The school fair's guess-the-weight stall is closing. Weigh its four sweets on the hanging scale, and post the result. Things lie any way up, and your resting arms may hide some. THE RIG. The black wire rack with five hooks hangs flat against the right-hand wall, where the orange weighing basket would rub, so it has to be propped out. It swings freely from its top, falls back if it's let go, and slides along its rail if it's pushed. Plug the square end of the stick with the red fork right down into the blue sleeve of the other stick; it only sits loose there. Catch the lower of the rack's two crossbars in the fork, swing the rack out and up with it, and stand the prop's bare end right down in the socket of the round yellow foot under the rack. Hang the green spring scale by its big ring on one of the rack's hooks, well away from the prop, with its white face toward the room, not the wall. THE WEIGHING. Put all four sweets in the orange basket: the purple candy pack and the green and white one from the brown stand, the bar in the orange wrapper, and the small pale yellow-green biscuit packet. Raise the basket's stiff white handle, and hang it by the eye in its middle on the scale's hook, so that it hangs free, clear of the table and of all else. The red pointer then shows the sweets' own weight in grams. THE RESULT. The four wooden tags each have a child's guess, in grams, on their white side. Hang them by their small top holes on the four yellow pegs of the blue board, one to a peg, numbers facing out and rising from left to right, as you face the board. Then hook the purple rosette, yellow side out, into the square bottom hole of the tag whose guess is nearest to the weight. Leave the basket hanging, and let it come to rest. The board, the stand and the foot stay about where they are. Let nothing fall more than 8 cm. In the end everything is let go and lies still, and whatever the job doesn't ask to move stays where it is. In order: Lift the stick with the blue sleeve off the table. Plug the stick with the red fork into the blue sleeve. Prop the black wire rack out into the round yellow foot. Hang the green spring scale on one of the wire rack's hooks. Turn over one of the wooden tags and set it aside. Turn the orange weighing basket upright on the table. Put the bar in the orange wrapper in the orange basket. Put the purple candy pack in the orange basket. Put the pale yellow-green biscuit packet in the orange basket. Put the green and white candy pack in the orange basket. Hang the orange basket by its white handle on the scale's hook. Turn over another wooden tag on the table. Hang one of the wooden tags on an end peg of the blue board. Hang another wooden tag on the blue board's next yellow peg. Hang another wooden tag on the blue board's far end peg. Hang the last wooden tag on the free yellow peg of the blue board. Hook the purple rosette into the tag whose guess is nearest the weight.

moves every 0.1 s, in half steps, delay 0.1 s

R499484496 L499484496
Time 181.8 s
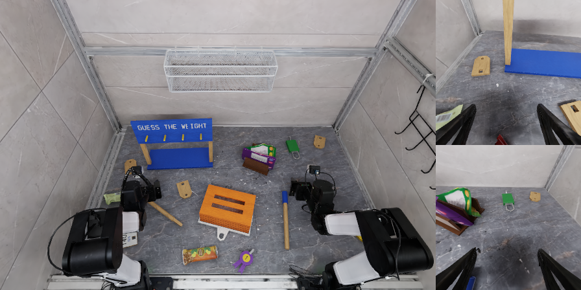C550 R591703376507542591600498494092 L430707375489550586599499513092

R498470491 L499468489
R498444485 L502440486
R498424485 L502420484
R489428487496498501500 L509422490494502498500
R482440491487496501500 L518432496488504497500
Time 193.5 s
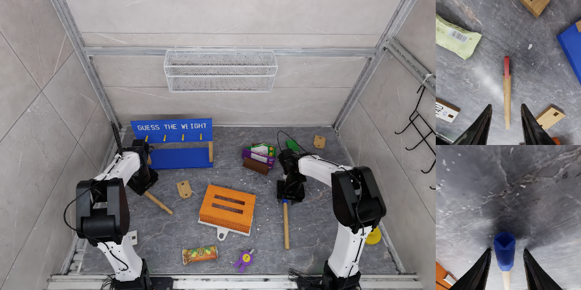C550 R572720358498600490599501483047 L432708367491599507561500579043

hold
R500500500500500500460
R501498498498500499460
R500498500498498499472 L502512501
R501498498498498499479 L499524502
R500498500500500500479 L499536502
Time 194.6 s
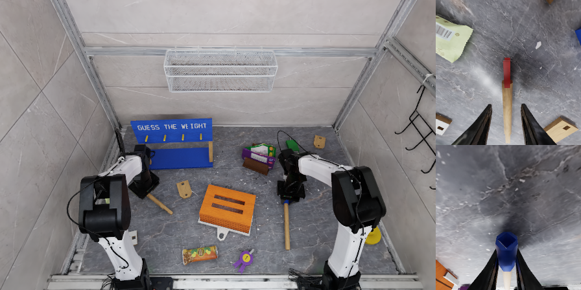C550 R572719357498599488599500483022 L432716367491599506561501579043

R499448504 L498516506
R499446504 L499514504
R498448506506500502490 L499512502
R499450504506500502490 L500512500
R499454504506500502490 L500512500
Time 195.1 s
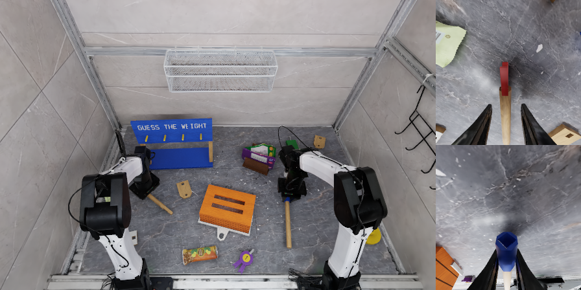C550 R572714357498599487599499483022 L431718368491599507561500579043

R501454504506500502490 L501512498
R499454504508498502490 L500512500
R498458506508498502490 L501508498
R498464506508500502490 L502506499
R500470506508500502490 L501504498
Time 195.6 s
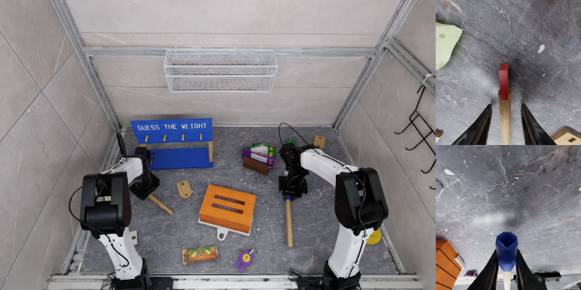C550 R572711356498599486599499483022 L431720368491599507561500579043

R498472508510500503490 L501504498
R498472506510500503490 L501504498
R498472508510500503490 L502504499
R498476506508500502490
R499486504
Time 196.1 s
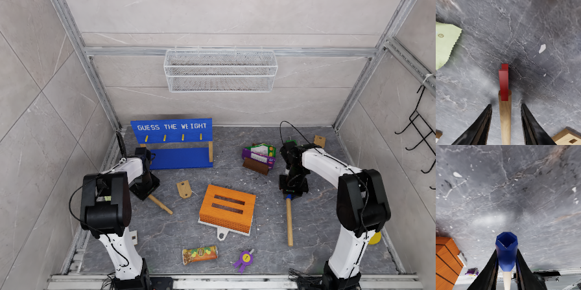C550 R572708357498599489599501483022 L431720368491599507561500579043

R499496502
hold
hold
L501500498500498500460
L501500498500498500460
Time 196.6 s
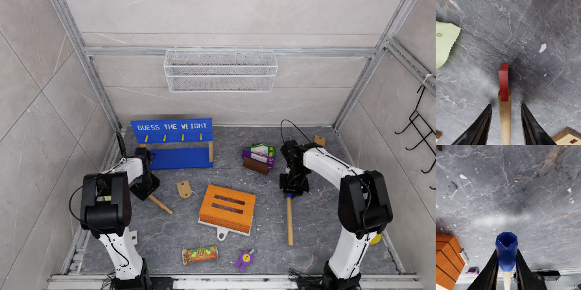C550 R572708357497599489599501483022 L431720368491599507561500579022

L500500500500498500478
L500500500500498500486
L500500500500500500486
L500500500500500500486
L502478501
L502458499
L502428499
L503402505
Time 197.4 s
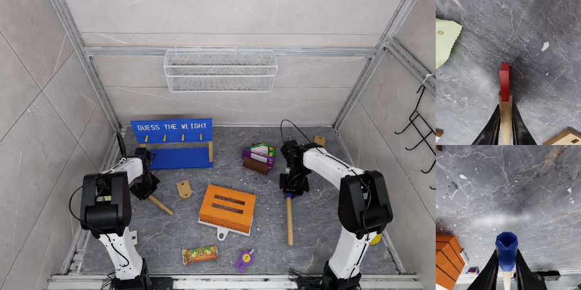C550 R572708357497599489599501483022 L431719366491600504561502579015

L501410511508500500490
L500432506508500500490
L502462499
L503474497
L501474502
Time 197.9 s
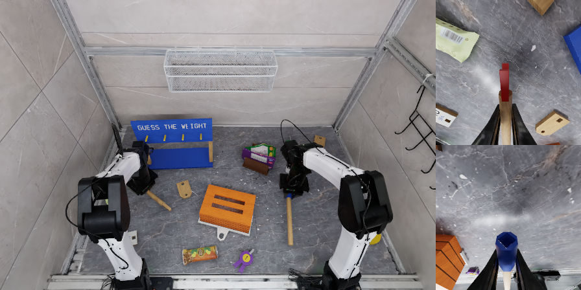C550 R572708357497599489599501483022 L431711367491599505560502580015

L500474506
L502474509506500500490
L499478510506500500490
L500486506
L501496502
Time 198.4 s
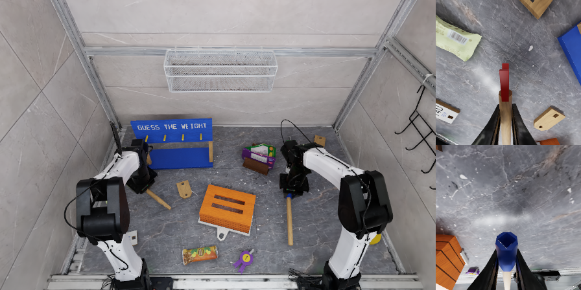C550 R572708357497599489599501483022 L431708368491599507560500580015

hold
hold
L523488508508504500490
L547474517516508502490
L569460520525514500490
L575454520529514499490
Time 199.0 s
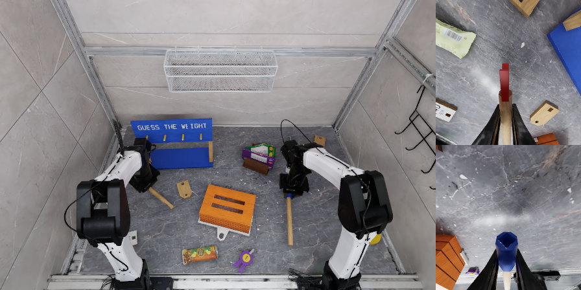C550 R572708357497599489599501483022 L438704369492599513564495576015

L570458516529512499490
L547478510519506499490
L547480508519506499490
L552478506521508497490
L565468505526510496490
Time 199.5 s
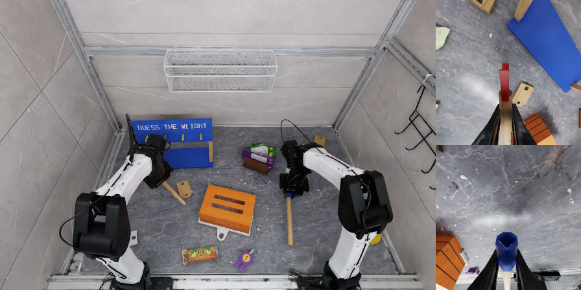C550 R572708357497599490599501483022 L451696371496596528570483569015

L552472507521508497490
L551470511524508496490
L553472510524508494490
L564466507527510493490
L552470507522508494490
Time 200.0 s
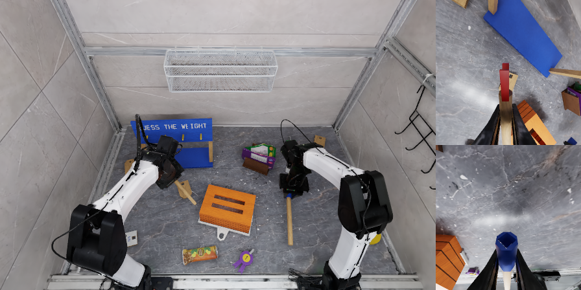C550 R572708357497599490599501483022 L464688370504591540575471559015

L551468518523510492490
L556468523523512490490
L568464526526516486490
L581454532529520483490
L584448541532522480490
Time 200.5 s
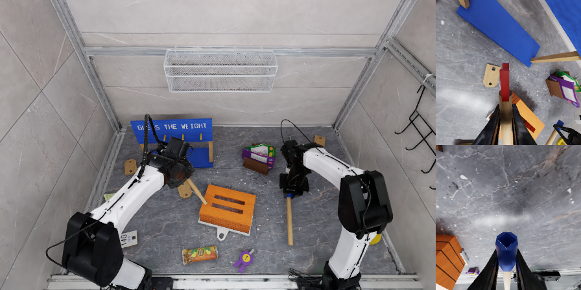C550 R572708357497599490599501483022 L476681370513586549578461548015

L579448546530522479490
L584440549533526478490
L588432550535528478490
L589436548532528480490
L592436545532530480490
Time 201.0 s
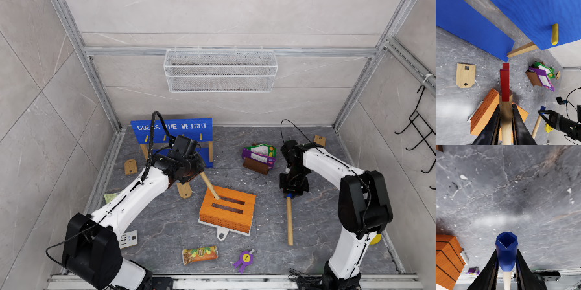C550 R572708357497599490599501483022 L490673373530577557578446531015

L592438543532530480490
L589442540532528482490
L590436536532530480490
L593428533534530480490
L587428531534530480490
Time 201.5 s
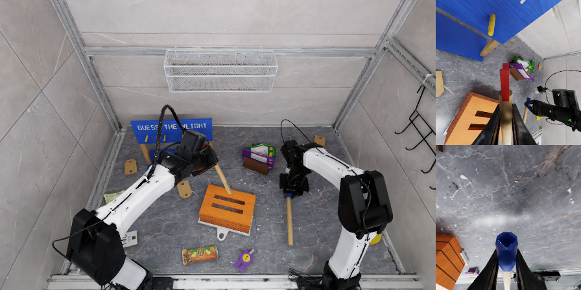C550 R572708357497599490599501483022 L504664376546566559576436513015

R501494496502496507490 L590424526537530479490
R504484491505494514490 L591422522537530479490
R503480488506492516490 L586426521537528479490
R506468479508488523490 L587420515537530479490
R501462471511484528490 L588416513539530477490
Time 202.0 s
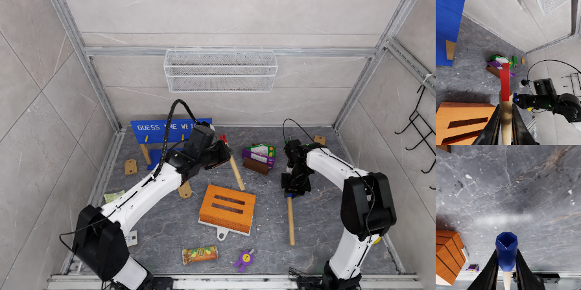C550 R573705357491599492599508486022 L517655375561554558570429492015

R498464468511484528490 L582416509537530477490
R495464465513482530490 L584414504539530477490
R490464466516478533490 L583410499540530475490
R492470467515480531490 L579414498539528477490
R490468468519478530490 L579410492542530476490
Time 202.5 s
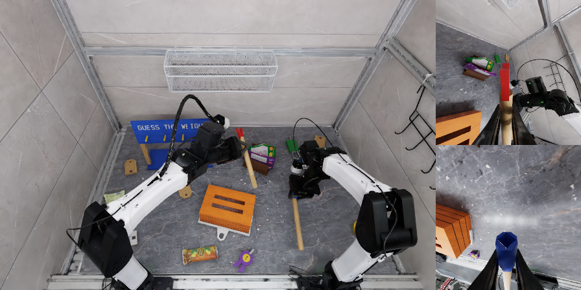C550 R574698351475597498597525496022 L530644372575540552560425472015

R487466472521478530490 L577408489542530476490
R486470474520480528490 L571412490540528475490
R486468474523478529490 L571406482542528474490
R485470471525478529490 L571406475542530474490
R484472473524480527490 L564410478542528476490
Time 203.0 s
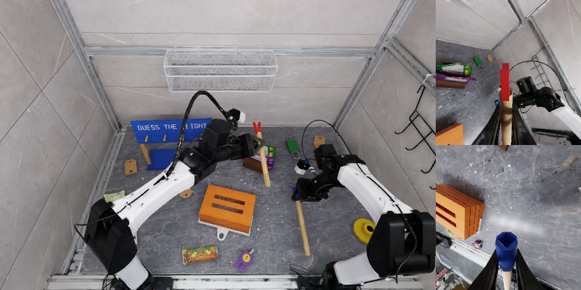C550 R574691346460591507591539511022 L541634367586526544547425454015

R482470475528478528490 L563406471542528474490
R479468476530478529490 L563406467545528472490
R481474476528480526490 L556414469542526474490
R480470474533478525490 L565428480544528468490
R478466474538476527490 L574440493545528464490
